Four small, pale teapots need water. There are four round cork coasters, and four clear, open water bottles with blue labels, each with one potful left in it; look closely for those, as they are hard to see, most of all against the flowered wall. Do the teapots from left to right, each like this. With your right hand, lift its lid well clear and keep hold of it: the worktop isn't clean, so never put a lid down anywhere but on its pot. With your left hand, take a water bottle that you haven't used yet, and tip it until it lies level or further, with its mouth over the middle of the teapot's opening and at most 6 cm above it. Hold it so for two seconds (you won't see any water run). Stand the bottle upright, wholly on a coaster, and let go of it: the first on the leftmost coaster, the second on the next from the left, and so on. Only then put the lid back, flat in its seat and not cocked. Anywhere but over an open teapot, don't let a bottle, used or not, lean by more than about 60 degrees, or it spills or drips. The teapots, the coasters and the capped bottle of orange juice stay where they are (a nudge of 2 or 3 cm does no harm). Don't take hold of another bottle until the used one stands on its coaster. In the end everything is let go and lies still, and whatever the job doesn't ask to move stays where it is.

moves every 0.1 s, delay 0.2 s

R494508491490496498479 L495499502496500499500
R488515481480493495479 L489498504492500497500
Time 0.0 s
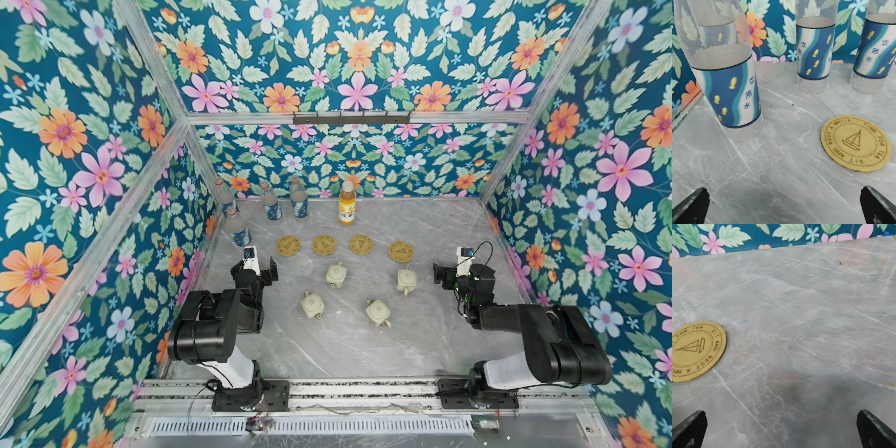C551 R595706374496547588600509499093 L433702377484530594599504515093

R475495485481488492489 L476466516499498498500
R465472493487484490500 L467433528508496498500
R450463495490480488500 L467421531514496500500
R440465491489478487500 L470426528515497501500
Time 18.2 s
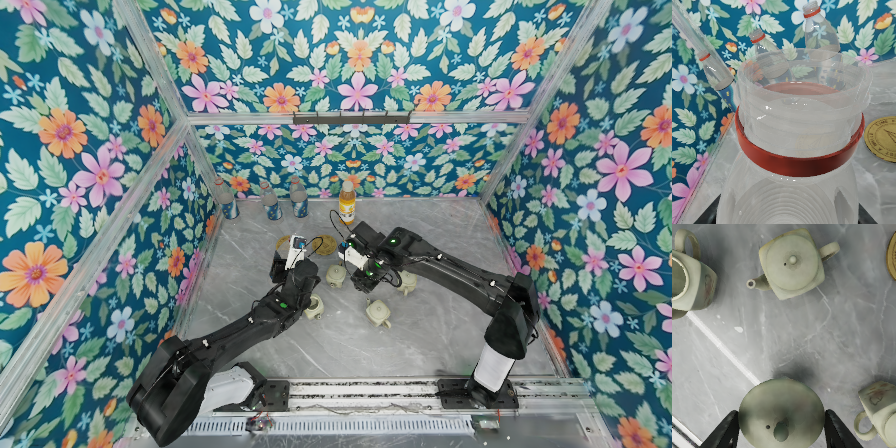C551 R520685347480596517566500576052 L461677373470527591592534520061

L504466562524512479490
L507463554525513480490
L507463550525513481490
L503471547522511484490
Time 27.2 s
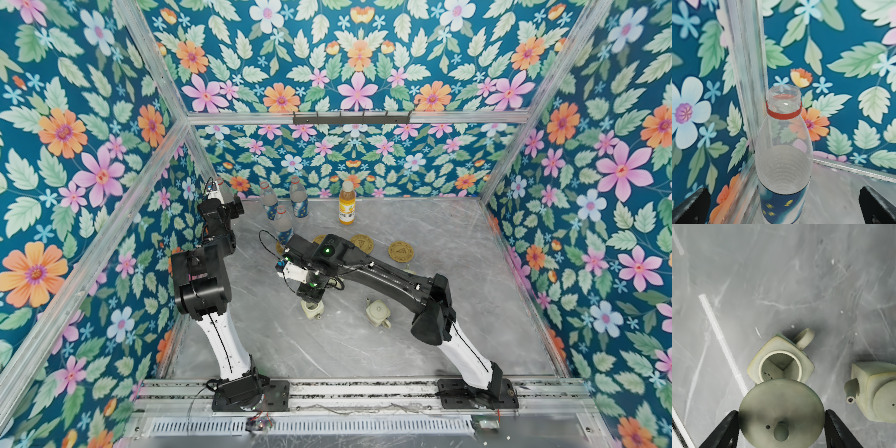C551 R481689340475596510534499594052 L398677426470519594595501530092

L500503500
L500503500
R500498501
R500498501
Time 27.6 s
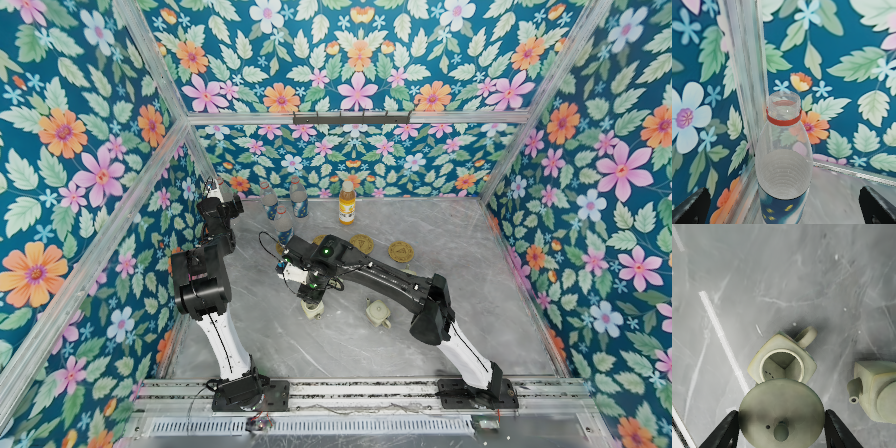C551 R482690340477597509534499594052 L398677427470519594595501530092

hold
hold
hold
hold
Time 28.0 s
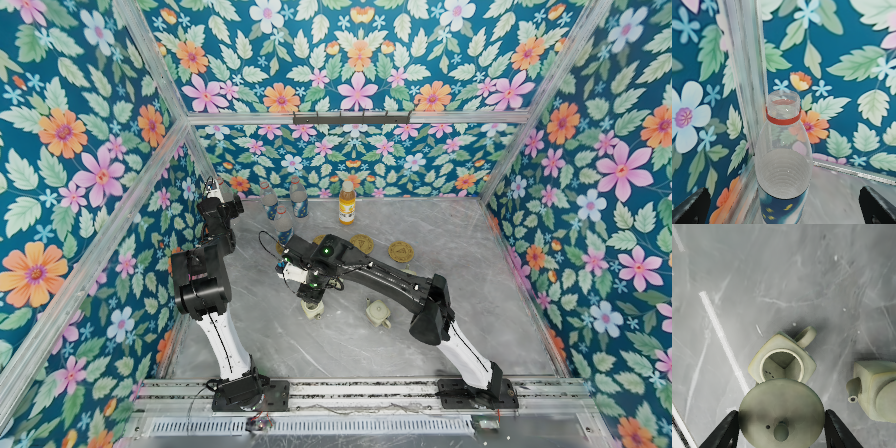C551 R481689340476597509534499594052 L398677427470519594595501530092

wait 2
R498509501502500503490
R497517501503500505490
R498526501503500506490
R493517503505500509490
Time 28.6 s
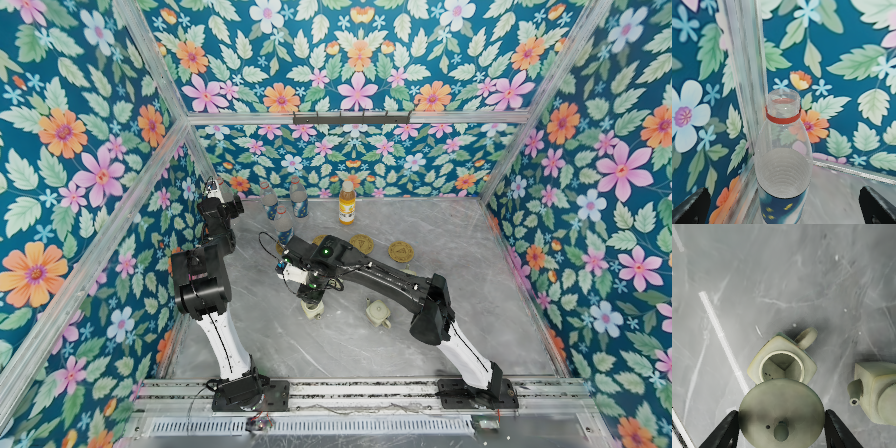C551 R482693340478597508534500594052 L398677427471519594595501530092

R489504506505500510490
R488499506504500508490
R491499505503500505490
R497503502
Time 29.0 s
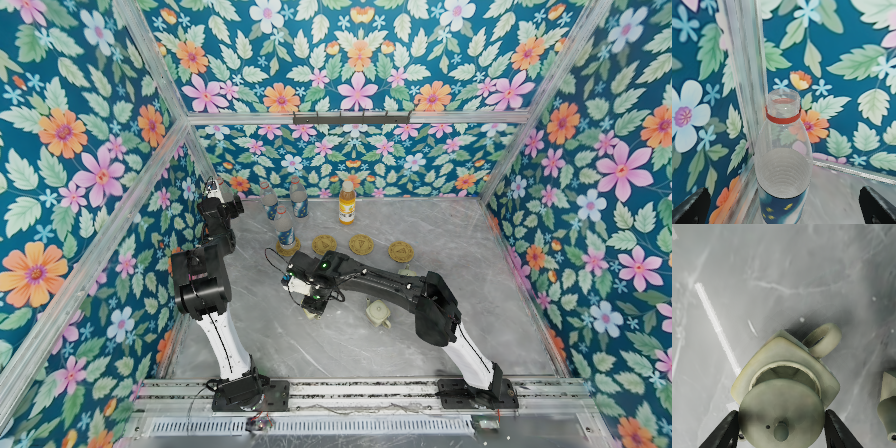C551 R483705339478597508534500594052 L398677427471519594595501530092

R499506501501500501490
R501507500
R500504501
R501504500
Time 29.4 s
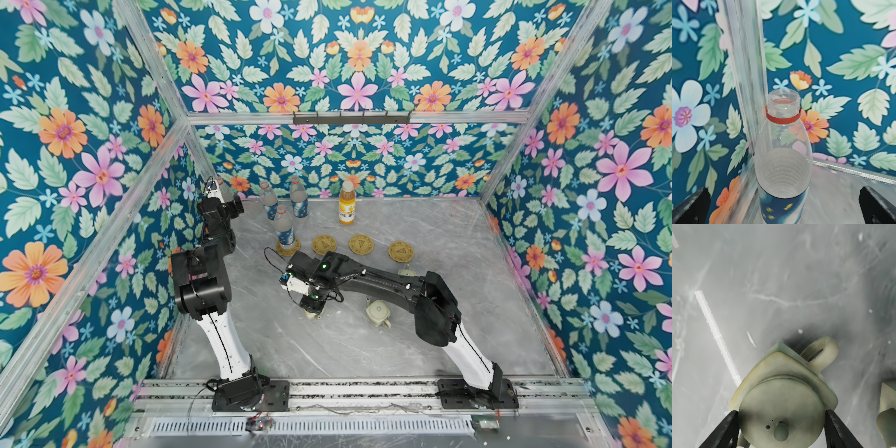C551 R481705339476597509534499594052 L398677427471519594595501530092

R501503500
R501503500
R501503500
R501503500
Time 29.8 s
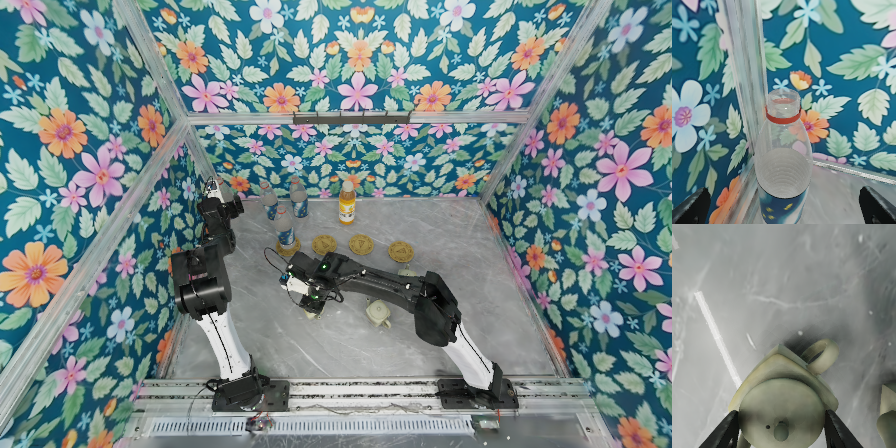C551 R481706340476597509534499594052 L398677427471519594595501530092

R502502500
hold
hold
R501500500500500499521
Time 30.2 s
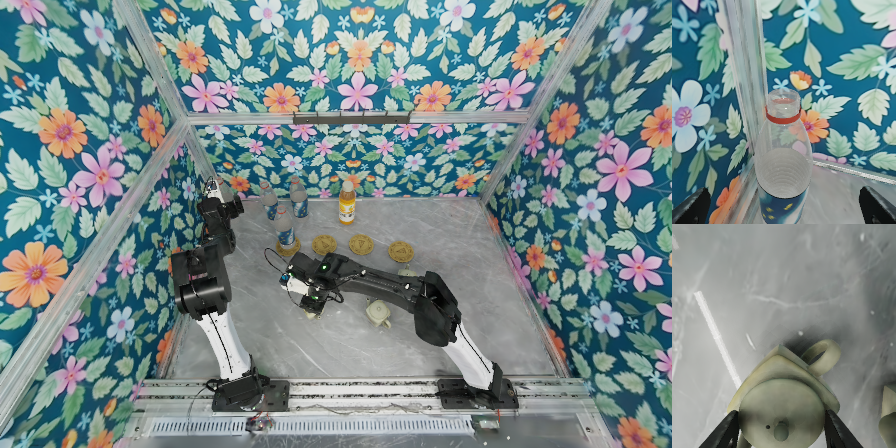C551 R481706340476597509534499594052 L398677427471519594595501530092

R501500500500500499521
R501500500500500499514
hold
hold
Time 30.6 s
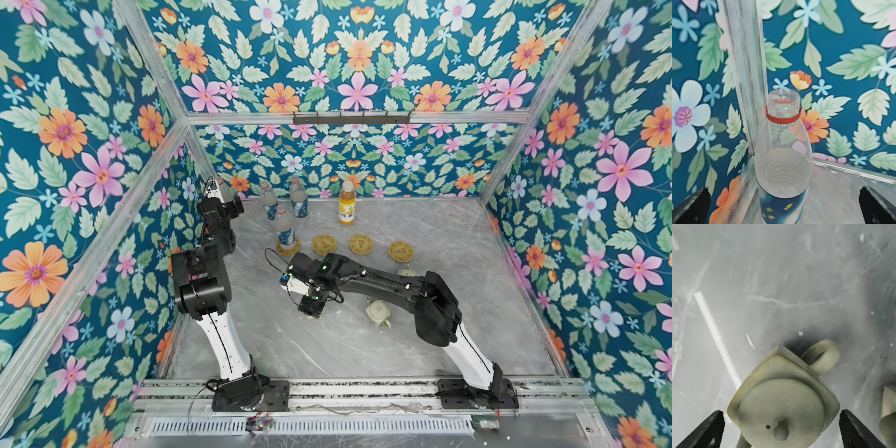C551 R481706340475596510534499594071 L398677427471519594595501530092

hold
R500483501501501503500
R499467502503502506500
R505456514504507509500
R511445525505512511500
R524445543505519511500
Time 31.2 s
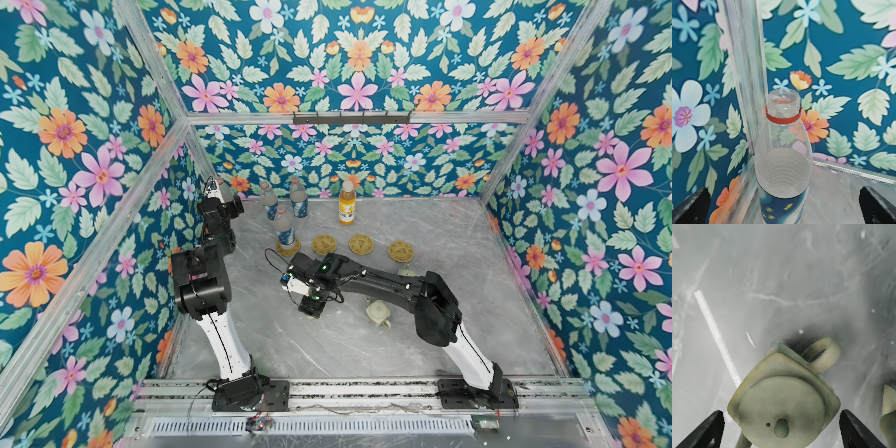C551 R482706339475596509534499594071 L398677427471519594595501530092

R538454559504525509500
R543471562503526506500
R542482557502525504500
R530494540500518502500
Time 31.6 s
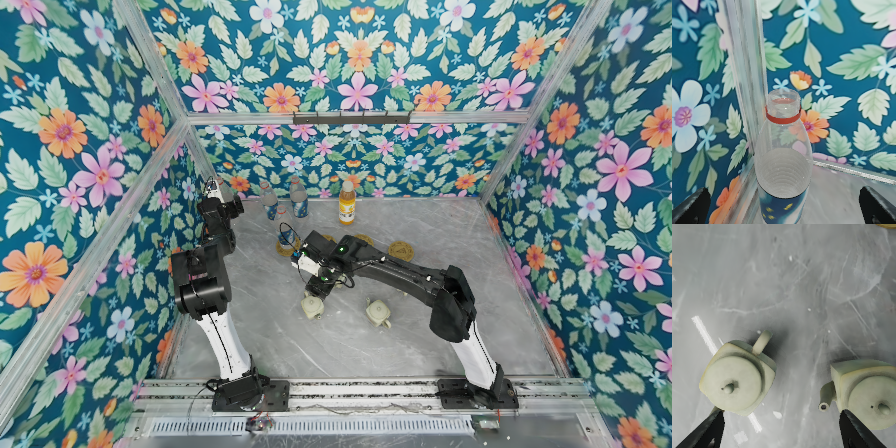C551 R489694352470594518549499587071 L398677427471519594595501530092

R521501528499513501500
R510500514500508501500
R503500507500505501500
R500500503500503501500
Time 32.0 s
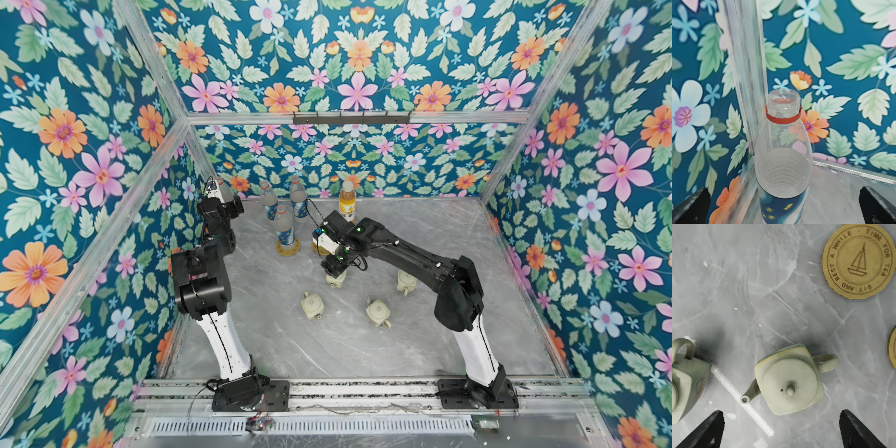C551 R499693366473594523564499577071 L398677427471519594595501530092

R500500503
R499500503
R499500502
R499500502
R499500502
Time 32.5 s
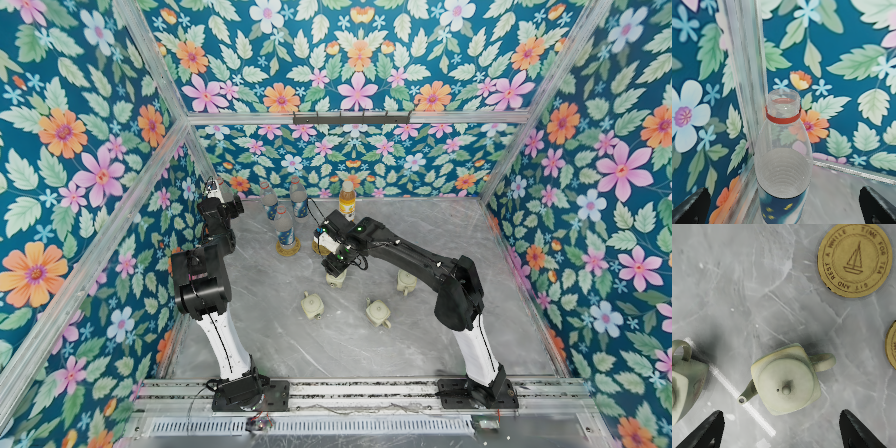C551 R500693366474594523565500576071 L398677427471519594595501530092

R499500502
R499500502
R499500502
R499500502
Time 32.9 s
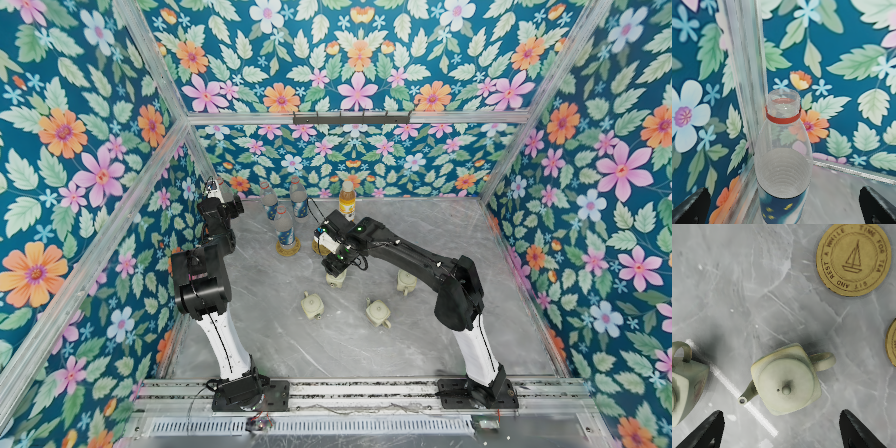C551 R500693367474594523566500575071 L398677427471519594595501530092

R499500502
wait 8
R500506501499500498500
R501513501498500497500
R502521500497500496500
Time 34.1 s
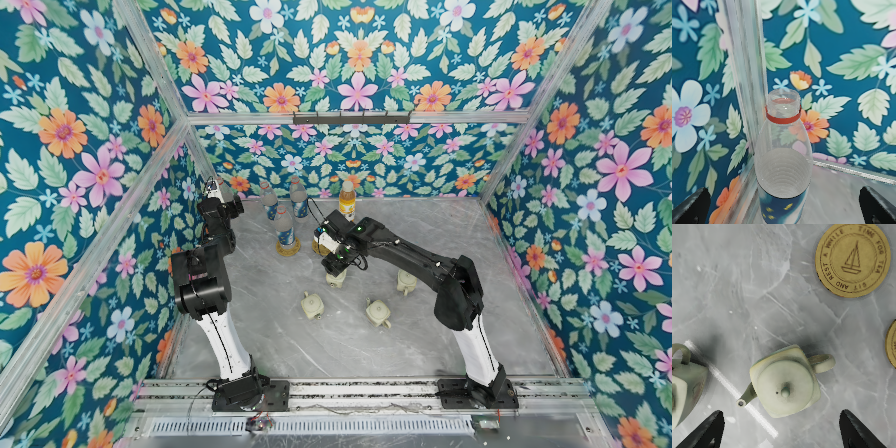C551 R499694367474594524567500575071 L398677427471519594595501530092

R505527499495500494500
R505527498495500494500
R505525497495500495500
R504517496497500496500
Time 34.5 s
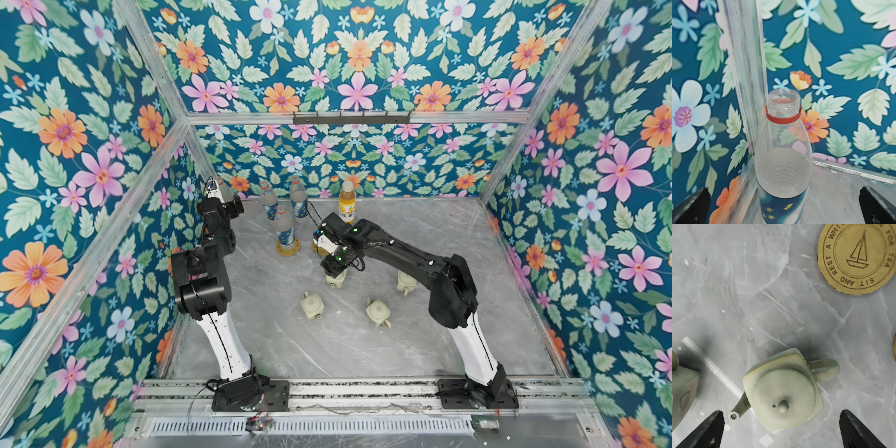C551 R499699368477595521567500574071 L398677427471519594595501530092

R503511496498500497500
R503507497
R503507496
R503505496
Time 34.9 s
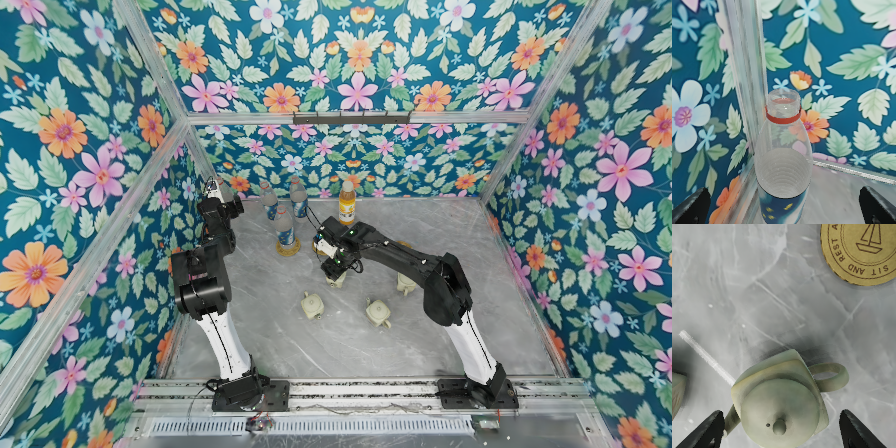C551 R500704368480596519567500574071 L398677427471519594595501530092

R503504496
R503504496
R502504496
R502504496
R502504496
R502504496
R502504496
R502503497
R502502498
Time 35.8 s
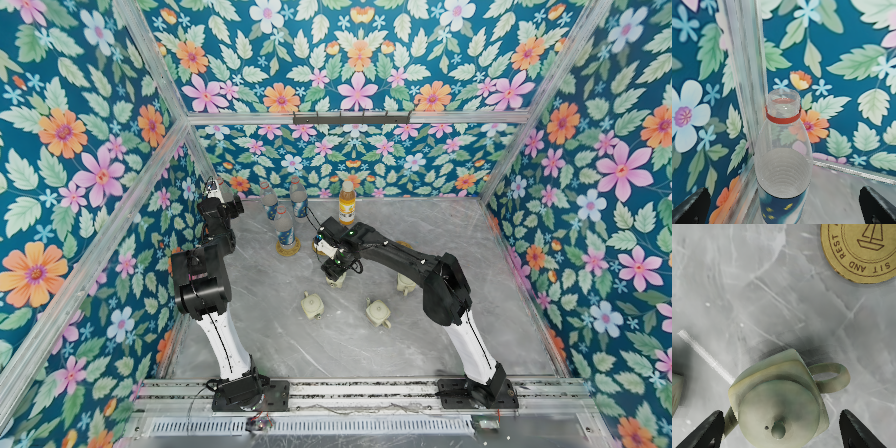C551 R500705368480596519567499574071 L398677427471519594595501530092

R502501499
R501501499
hold
hold
hold
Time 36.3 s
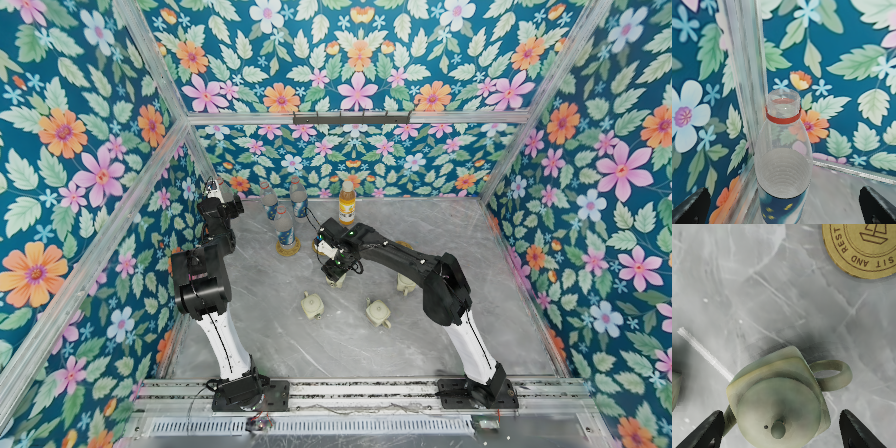C551 R501706367481597518567499574071 L398677427471519594595501530092

hold
R500499501500500500470
R499499500500500500470
R499499501500500501484
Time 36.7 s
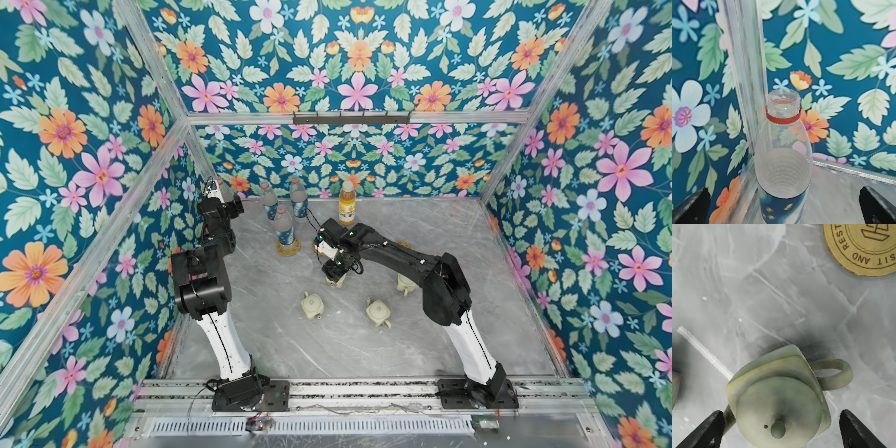C551 R501706367482597518567499574064 L398677427471519594595501530092

R499498501500500501490
R499498501500500501490
R498498500500500501490
R498498500
R499498500
R499498501
R499498501
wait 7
R499491500502500502490
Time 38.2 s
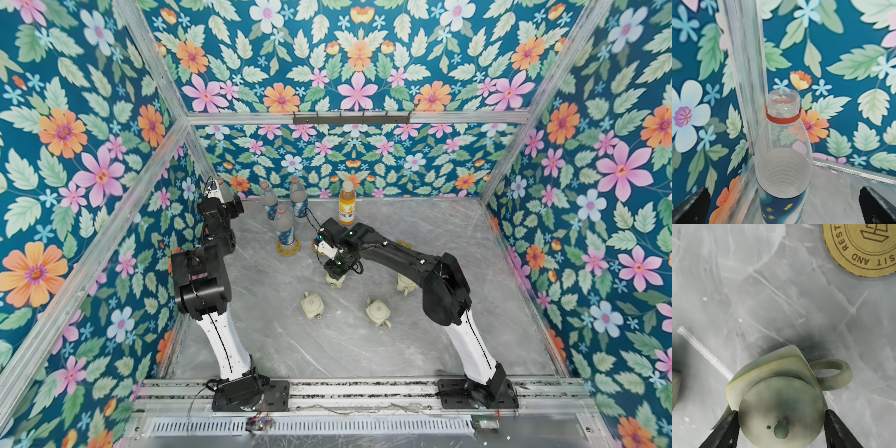C551 R501706367482597518567499574052 L398677427471519594595501530092

R499482501503500503490
R499469500505500505490
R500456499506499507490
R508445499506501507490
R516438500506503507490
R532446505503506504490 L498507510
R546457511500510501490 L495515519
R560470520497514498490 L491522529
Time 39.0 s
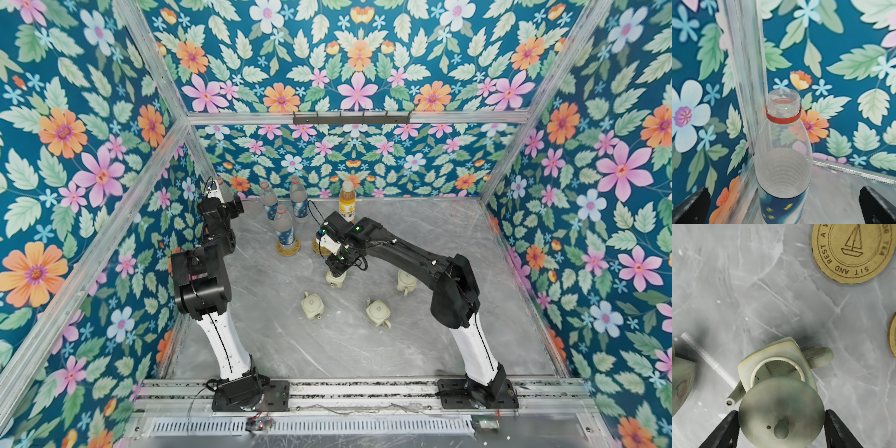C551 R503695367478595521568499573052 L398677427471519594595501530092

R567478525496516496490 L489522535500501500500
R558482523497514497490 L489514535
R548483519499512498490 L489508534503501501500
R526486508500506500490 L492503527503500501500
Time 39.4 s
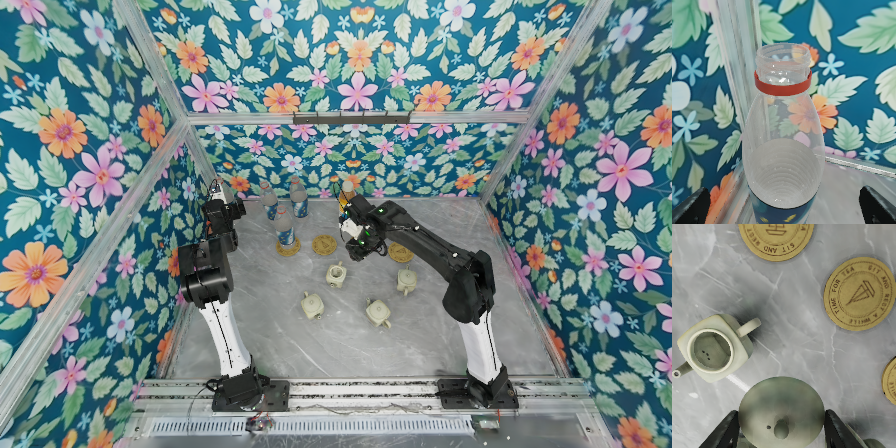C551 R521690376484597521578500562052 L395689435471523593595501530092

R511487501 L494501521
R502487497 L497497513
R500487497 L498493508
R500488497 L499492505
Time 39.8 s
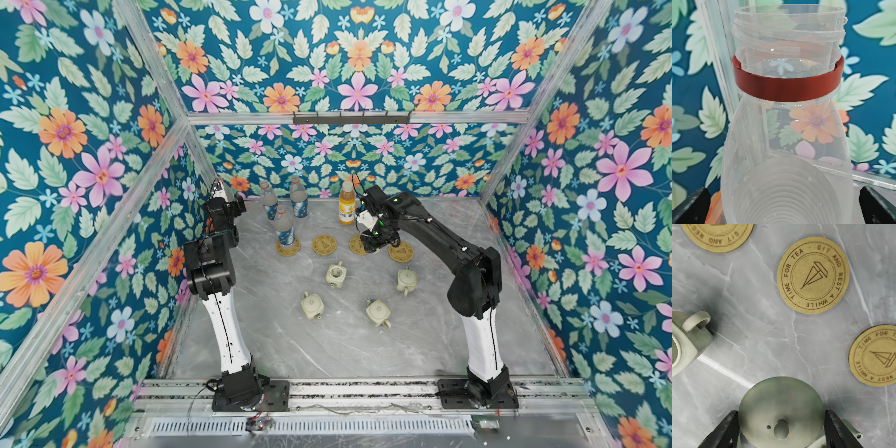C551 R530689380488597520583499555052 L393693442471521593595501530092

R500488497 L500493504
R500488498 L499493504
R500489498 L500493504
R500492498 L500494504
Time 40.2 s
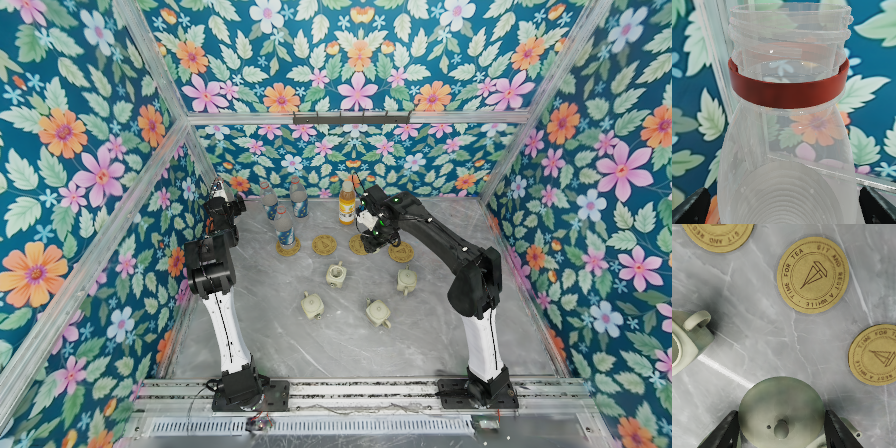C551 R530688380487597520583499555052 L393693443471520593595501530092

R500497499 L500499502
L500502501
R499503499 L501504500
R499503499 L501504500
